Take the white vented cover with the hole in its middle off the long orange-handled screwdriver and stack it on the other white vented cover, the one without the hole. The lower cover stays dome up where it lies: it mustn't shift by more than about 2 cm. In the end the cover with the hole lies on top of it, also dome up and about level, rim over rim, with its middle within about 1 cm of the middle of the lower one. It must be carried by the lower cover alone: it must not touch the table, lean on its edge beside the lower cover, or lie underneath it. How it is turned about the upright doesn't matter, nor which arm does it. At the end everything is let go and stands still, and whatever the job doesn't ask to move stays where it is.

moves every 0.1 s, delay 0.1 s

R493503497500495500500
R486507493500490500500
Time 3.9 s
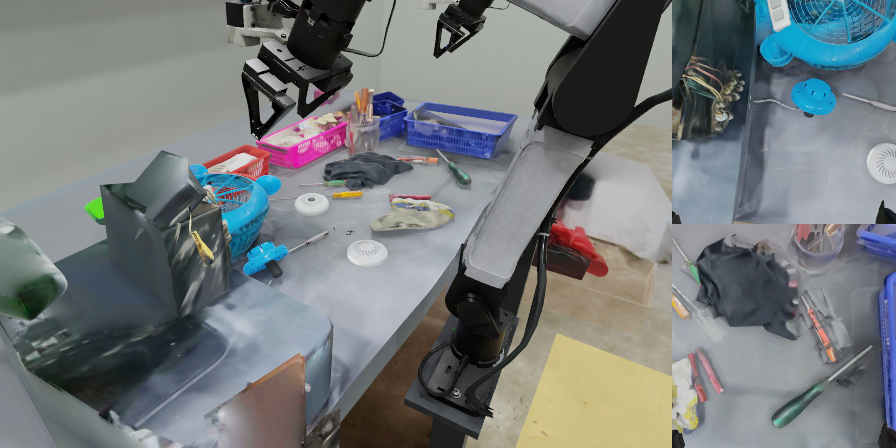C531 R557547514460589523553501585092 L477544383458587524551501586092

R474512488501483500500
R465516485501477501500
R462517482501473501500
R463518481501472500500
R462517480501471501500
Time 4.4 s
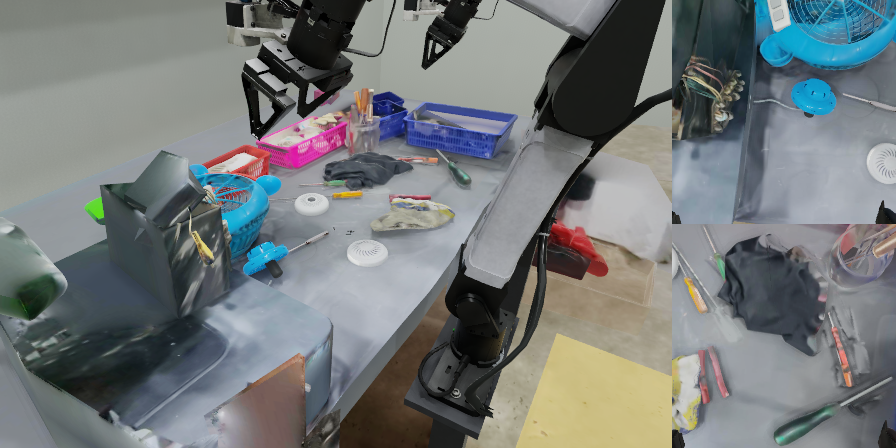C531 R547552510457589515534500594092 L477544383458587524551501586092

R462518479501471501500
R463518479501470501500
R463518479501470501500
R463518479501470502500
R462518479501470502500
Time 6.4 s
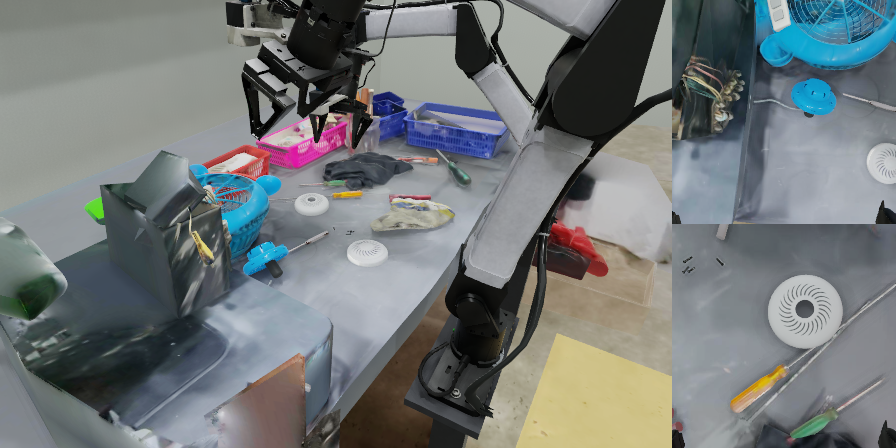C531 R493591484481590462413502549092 L477544383458587524551501586092

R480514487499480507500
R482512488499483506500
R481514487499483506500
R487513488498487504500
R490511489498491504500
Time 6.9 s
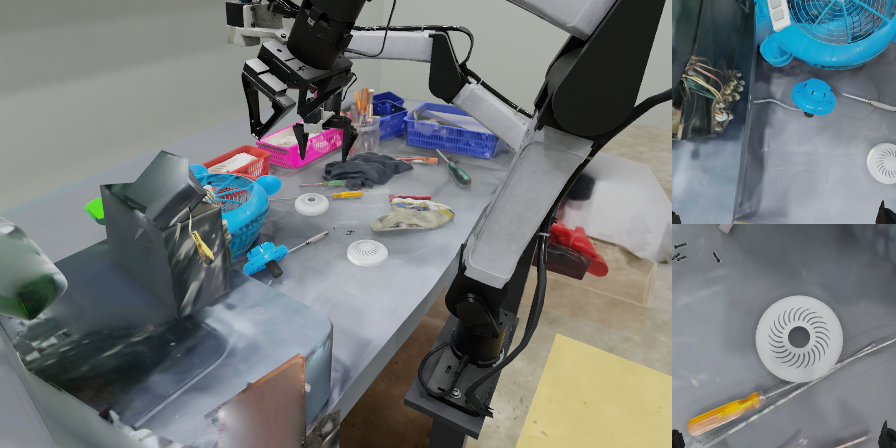C531 R487599481488590459404500529092 L477544383458587524551501586092

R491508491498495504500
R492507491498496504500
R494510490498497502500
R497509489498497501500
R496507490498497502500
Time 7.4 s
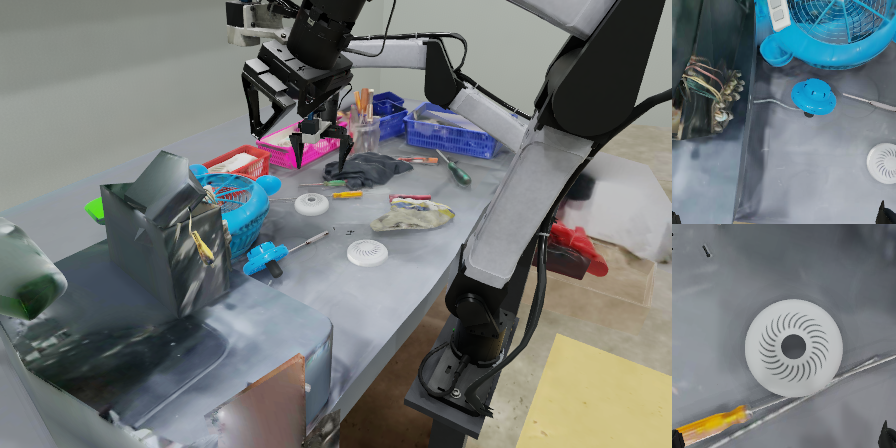C531 R485604480488590458403498525092 L477544383458587524551501586092

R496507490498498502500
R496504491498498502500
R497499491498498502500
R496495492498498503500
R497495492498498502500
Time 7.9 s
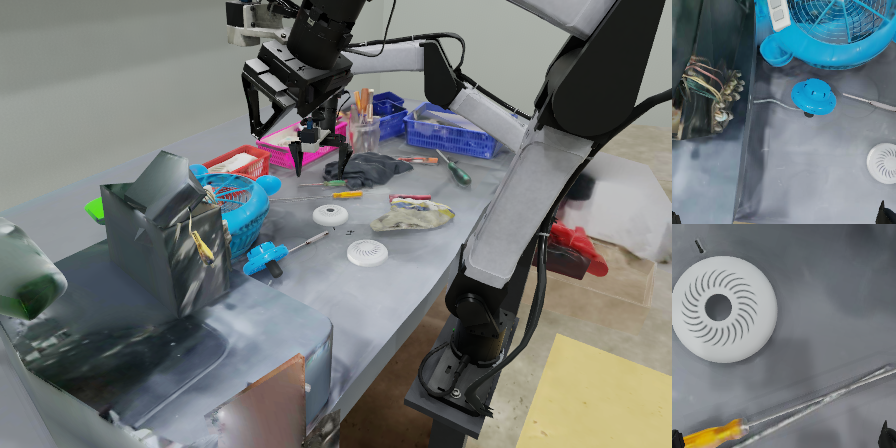C531 R485608479489590458403499524092 L477544383458587524551501586092

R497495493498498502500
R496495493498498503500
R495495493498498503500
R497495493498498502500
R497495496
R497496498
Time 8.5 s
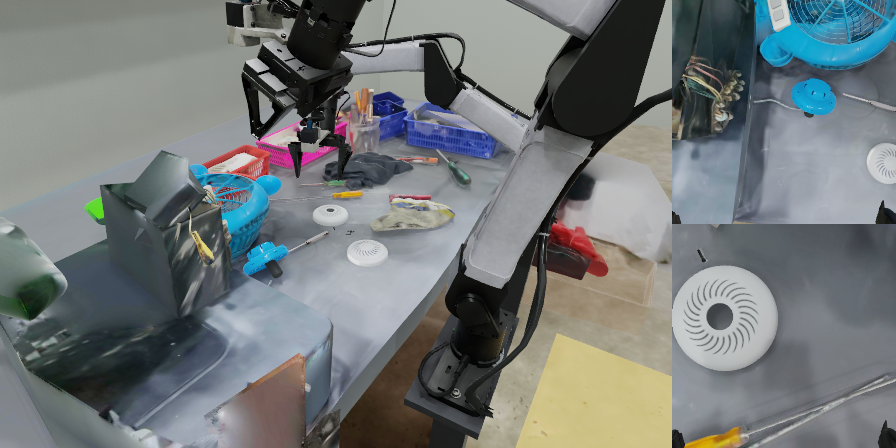C531 R485607478488589457403499523092 L477544383458587524551501586092

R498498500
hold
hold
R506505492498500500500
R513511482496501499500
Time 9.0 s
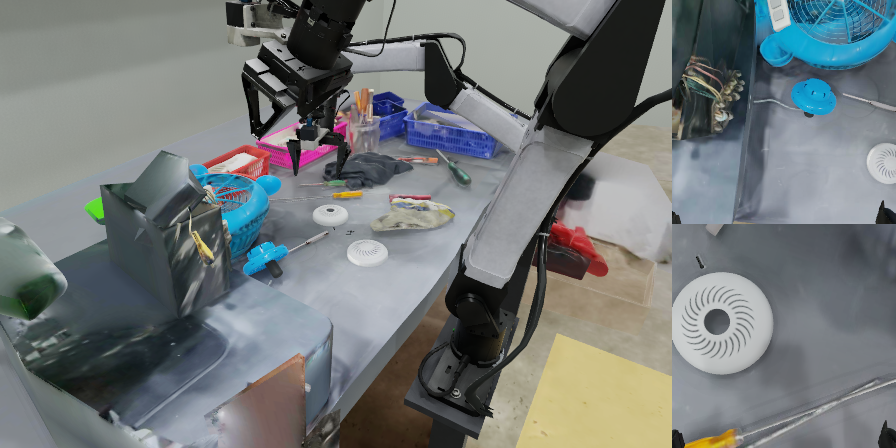C531 R484607477487589456403497522092 L477544383458587524551501586092

R522513474494501497500
R523504470493501498500
R517500471494502500500
R513502475495502500500
R511502481496502499500
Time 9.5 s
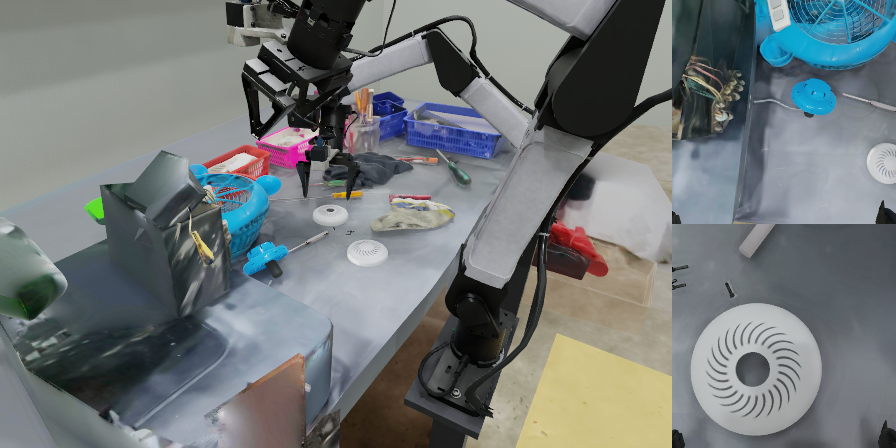C531 R490616468489586450402500521092 L477544383458587524551501586092

R508504486498503499500
R504502490499503500500
R503500491
R503499492
R503499493
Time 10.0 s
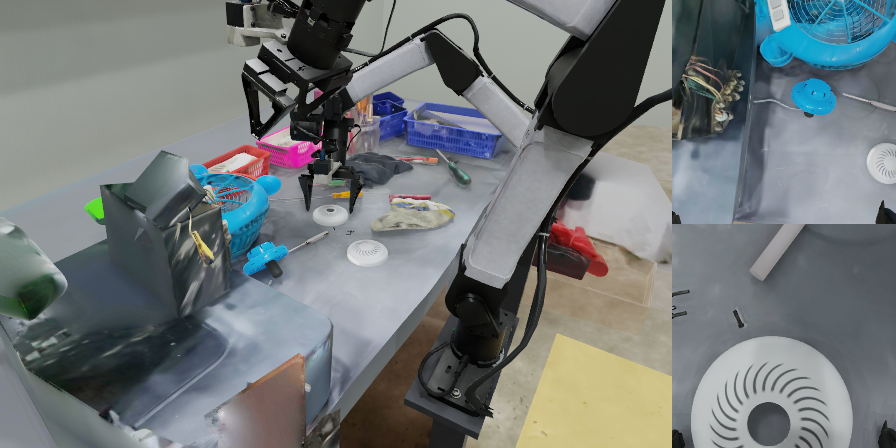C531 R491621463489585448402501521092 L477544383458587524551501586092

R503499494
R504500494
R505502494
R506503494
R507503496
